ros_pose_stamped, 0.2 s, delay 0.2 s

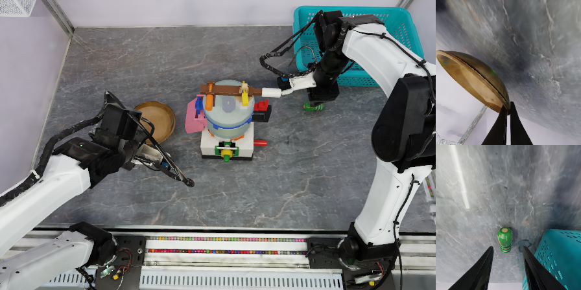R 417 -251 60, 2 1 -100, 100 4 2, 46. L 272 244 71, 53 10 -84, -78 44 -44, 6. Camera 5 -2 693, 38 3 -92, 1 -100 -3
right_pose: {position: {x: 0.4172, y: -0.2507, z: 0.0600}, orientation: {x: 0.693, y: 0.721, z: 0.011, w: 0.004}}
right_gripper: {position: 0.0458}
left_pose: {position: {x: 0.2723, y: 0.2441, z: 0.0714}, orientation: {x: -0.517, y: 0.808, z: -0.104, w: 0.261}}
left_gripper: {position: 0.0056}

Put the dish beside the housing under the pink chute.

right_pose: {position: {x: 0.4134, y: -0.2495, z: 0.0588}, orientation: {x: 0.690, y: 0.723, z: 0.002, w: 0.001}}
right_gripper: {position: 0.0463}
left_pose: {position: {x: 0.2730, y: 0.2310, z: 0.0622}, orientation: {x: -0.493, y: 0.824, z: -0.127, w: 0.247}}
left_gripper: {position: 0.0000}
